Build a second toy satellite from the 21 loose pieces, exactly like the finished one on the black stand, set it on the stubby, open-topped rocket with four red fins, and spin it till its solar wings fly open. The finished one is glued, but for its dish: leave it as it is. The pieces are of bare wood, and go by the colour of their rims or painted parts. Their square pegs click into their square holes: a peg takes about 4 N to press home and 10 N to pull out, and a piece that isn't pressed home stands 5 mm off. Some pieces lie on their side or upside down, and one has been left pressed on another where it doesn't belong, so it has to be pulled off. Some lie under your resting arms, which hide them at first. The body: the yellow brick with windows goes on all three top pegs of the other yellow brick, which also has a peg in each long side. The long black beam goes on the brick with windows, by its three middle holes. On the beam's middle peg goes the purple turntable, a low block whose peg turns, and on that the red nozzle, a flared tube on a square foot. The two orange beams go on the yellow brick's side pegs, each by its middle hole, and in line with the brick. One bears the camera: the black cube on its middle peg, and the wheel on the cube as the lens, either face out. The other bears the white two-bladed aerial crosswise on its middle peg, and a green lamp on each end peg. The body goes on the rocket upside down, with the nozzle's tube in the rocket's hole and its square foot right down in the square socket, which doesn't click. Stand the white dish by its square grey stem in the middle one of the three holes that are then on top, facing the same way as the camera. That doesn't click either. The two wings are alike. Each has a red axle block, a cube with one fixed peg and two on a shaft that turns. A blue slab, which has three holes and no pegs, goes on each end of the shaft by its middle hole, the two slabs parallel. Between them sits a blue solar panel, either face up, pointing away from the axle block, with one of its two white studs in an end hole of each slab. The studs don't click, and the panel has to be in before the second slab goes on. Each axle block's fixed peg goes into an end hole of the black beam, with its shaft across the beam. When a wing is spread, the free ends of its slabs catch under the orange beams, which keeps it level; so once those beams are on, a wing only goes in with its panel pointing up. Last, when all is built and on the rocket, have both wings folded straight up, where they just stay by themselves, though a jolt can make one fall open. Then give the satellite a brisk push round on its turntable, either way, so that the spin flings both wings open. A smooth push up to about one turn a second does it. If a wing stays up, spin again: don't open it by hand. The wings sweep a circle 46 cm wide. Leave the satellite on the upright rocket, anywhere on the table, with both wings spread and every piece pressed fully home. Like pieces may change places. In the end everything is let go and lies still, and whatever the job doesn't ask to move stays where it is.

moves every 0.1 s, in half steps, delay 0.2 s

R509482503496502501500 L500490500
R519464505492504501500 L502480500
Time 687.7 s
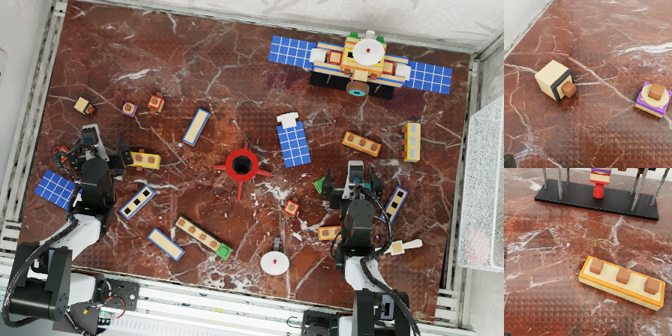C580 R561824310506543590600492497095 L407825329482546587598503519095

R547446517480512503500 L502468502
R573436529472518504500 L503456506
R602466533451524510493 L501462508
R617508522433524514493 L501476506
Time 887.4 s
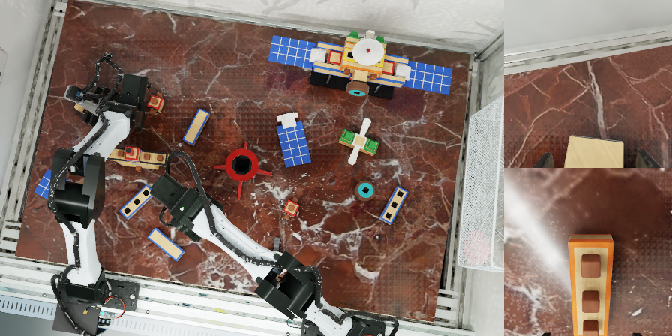C580 R471828278500600500562500579047 L390838352418549529534500594048

L503496504
L500496502
L500496500
L500496500
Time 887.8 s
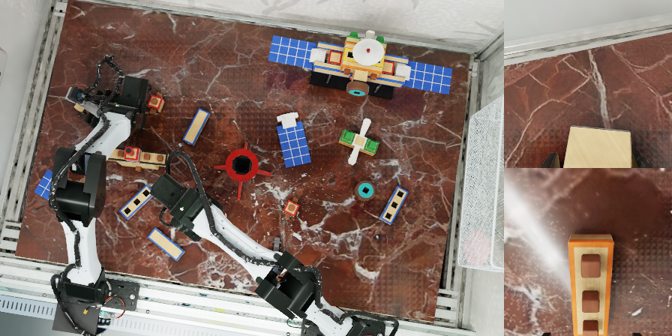C580 R471828278500600500562500579047 L390840352419550530535500594041

L500496500500498500460
L500494500500498500460
L500494502502498500469
L500494502502500500469
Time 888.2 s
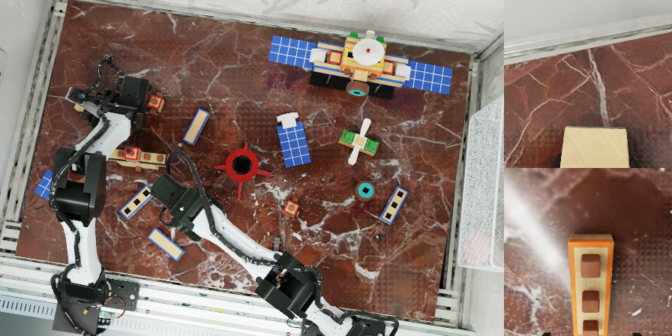C580 R471828278500600500562500579047 L390840352419550530535501594031

L501494504502500500469
L501494504
L501494504
L501494504
L501494504
L500496502
L500496502
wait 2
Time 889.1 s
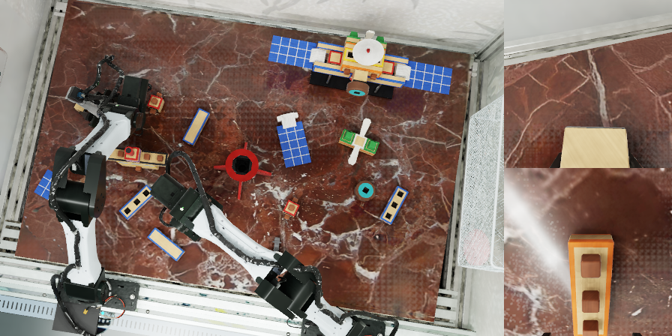C580 R471828278500600500562500579047 L390840352419550530535501594031

R530494499500506502500 L503460504504500499490
R559488501503512504500 L503422506506500497490
R604470502505520505500 L514382498507502493490
R621438512512526512500 L525354490506506489490
R626418519519532519500 L532340473502508486490
R629418521521534519500 L542344459495512483490
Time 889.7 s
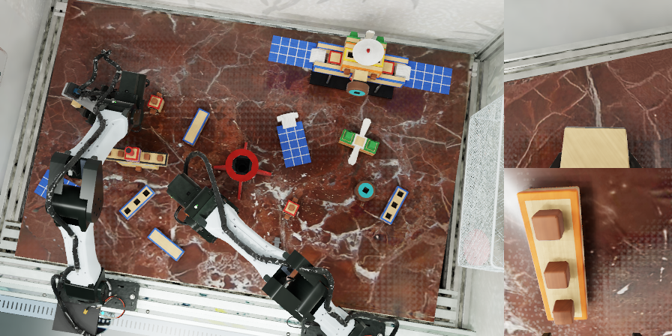C580 R486829277503600497569500573047 L391826353420551531535497594031

R634428516519538515500 L546354446489512479490
R638436513516540510500 L547364436484514476490
R639440511516542510500 L558394420479516469490
R639440509515544508500 L570420406474520462490
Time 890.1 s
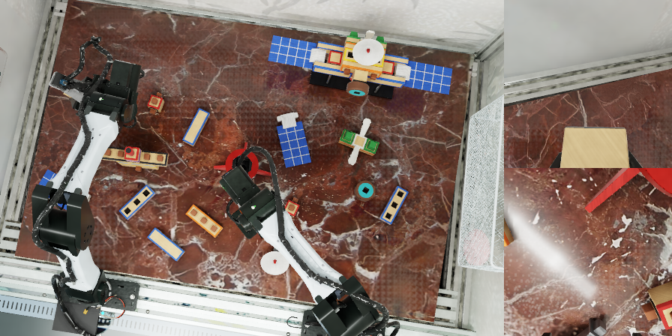C580 R509817281496600506583500556047 L398799350428558538540490591031

R634446502513544506500 L593466384466524451490
R627450496511544504500 L609500370461526441490
R602464490507536503500 L622520360457524434490
R579474488504528501500 L628526357455522430490
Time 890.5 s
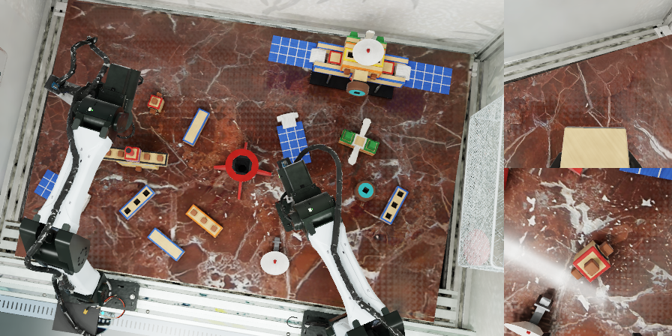C580 R531808284494599516595501532047 L410787337447575539548488587031

R542486485502514500500 L631530356451520431490
R518494485 L633530356449518429490
R506496485 L635526354445516432490
R504496487 L635522352443514432490
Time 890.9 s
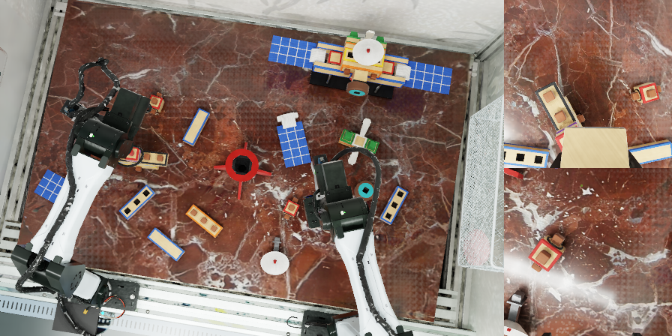C580 R540805284496598517598501520047 L429788318480594529554486583031

R504496487 L636520358441514434490
R503494491 L634520362440514437490
R501496496 L622542376443512444490
L610564388444510450490
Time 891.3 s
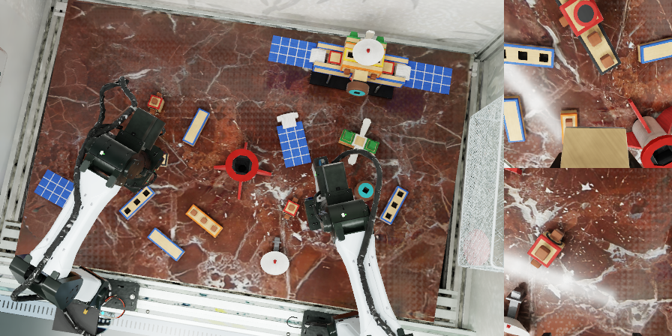C580 R541805283496598518598501520047 L449790299512599505558489581031

L591602409451506459490
L583626433460504464490
L574626452471502468490
L570616467479502471490
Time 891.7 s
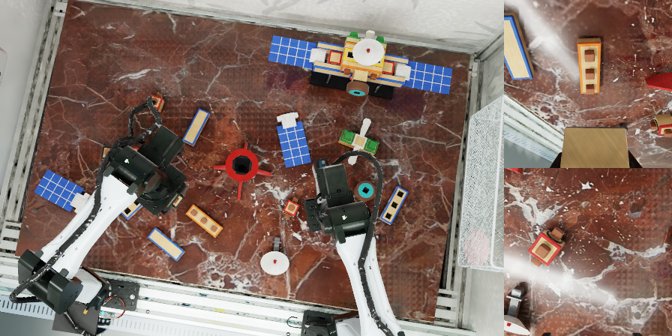C580 R541805283496598518598501520047 L461806283527593478561501579031

L562592482488502476490
L552574486491500481490
L541550490494500485490
L531536489494498489490
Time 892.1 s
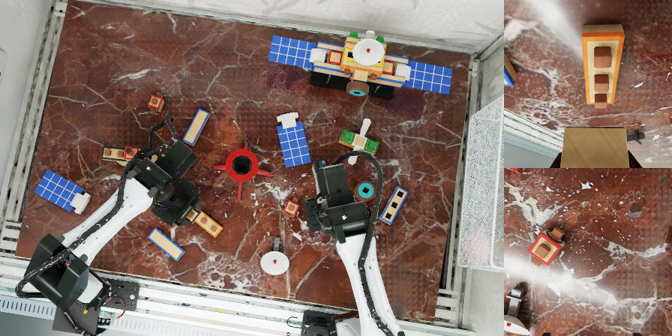C580 R541805283496598518598501520047 L468821279535589470562501578031

L518526487493498493490
L510520484491500497490
L505516483490500500490
L505516483490500500490
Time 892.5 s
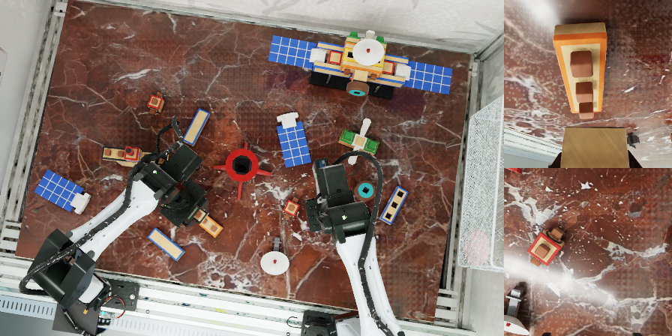C580 R541805283496598518598500520047 L471824279539588472562497579031

L503516481490500500490
L503514481490500500490
L501512484490500500490
L500508490494500499490
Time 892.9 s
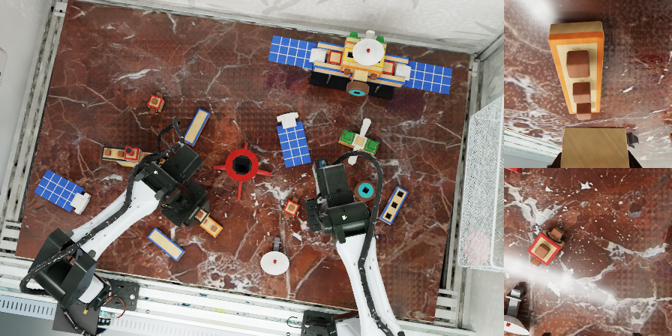C580 R541805283496598518598500520047 L472825279539587471562498579031

L501504494
hold
hold
hold
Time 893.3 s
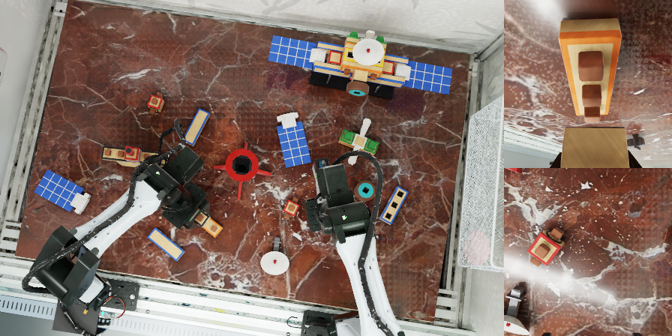C580 R541805283496598518598500520047 L472826277540586468562500579031

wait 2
L502510500496500503490
L506520497493500505490
L506526497493500505490
L506524501495500505490
L505514505
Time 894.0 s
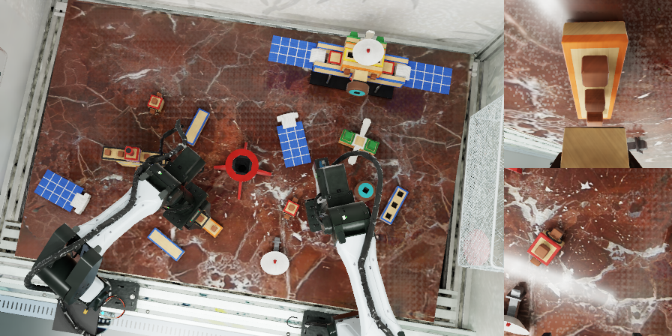C580 R541805283496598518598500520047 L472829276538586466562504579031

L505512505
L503508504
L502506502
hold
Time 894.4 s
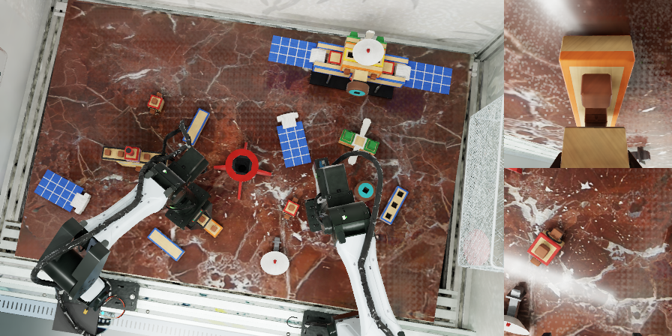C580 R541805283496598518598500520047 L473831277537586465562505579031

hold
hold
L498504498
hold
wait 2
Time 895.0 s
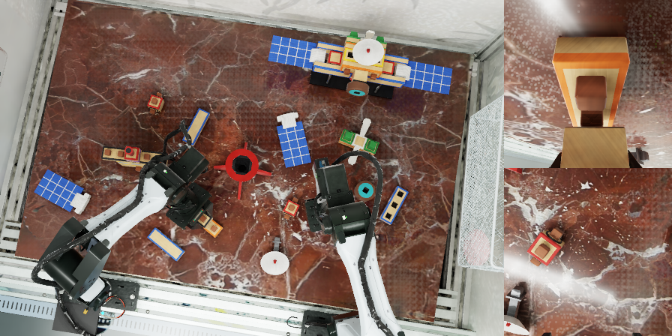C580 R541805283496598518598500520047 L473831277537586465562505579031

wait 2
L498504500
L498506498498500502490
L498510498
L498510498496500503490
L498506500
hold
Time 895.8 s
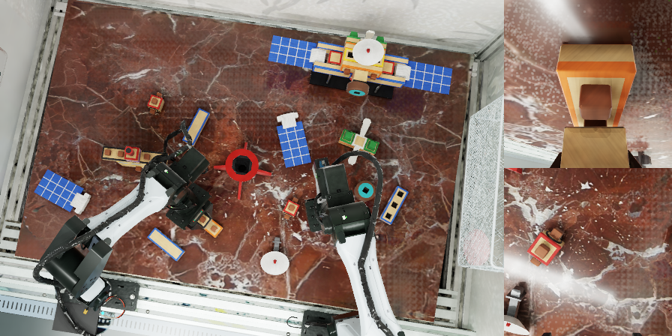C580 R541805283496598518598500520047 L472833276536586464561507579031

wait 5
L503502504504500497490
L503504504505500495490
L496516503504500501490
L488528504505500507490
L480536503506500511490
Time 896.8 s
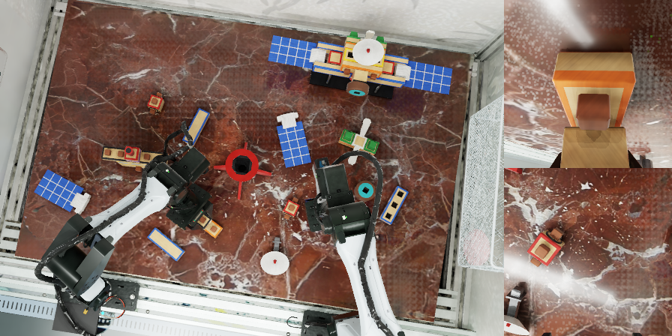C580 R541805283496598518598500520047 L472834276536586464561507579031

L472546502507500517490
L466552501505502521490
L457558499506502525490
L457558499506502525490
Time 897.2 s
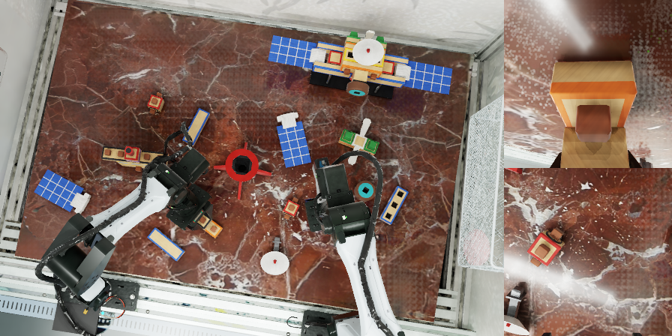C580 R541805283496598518598500520047 L472834276537586464561507579031

L457558499506502525490
L470544501505502517490
L482530501504500512490
L494516503503500504490
L505500503504500497490
L505502503
L503504504
L503504504
L503504504
L503504504
L503504504
L501504504
L501502504
L501502504
L501504504504500499517
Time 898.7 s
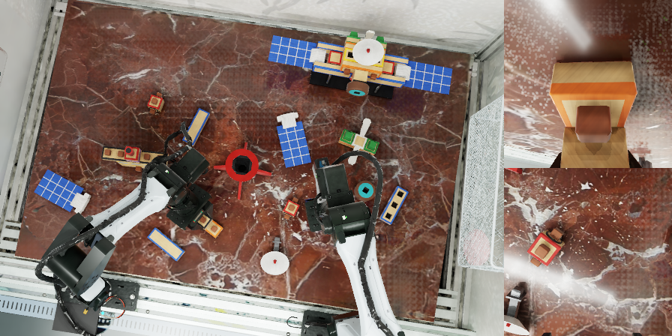C580 R541805283496598518598500520047 L473835276537586464561506579031

L501504504504500499517
L501502504504500499515
hold
hold
hold
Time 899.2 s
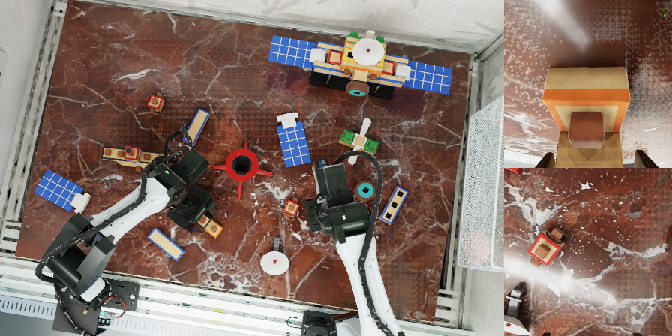C580 R541805283496598518598500520047 L473835277538586466562505579046

R521516517498498498506 L496492501
R544530536495494495506 L493486505
R575550551489490492511 L487476508498500500500
R592560559484482490508 L485466510
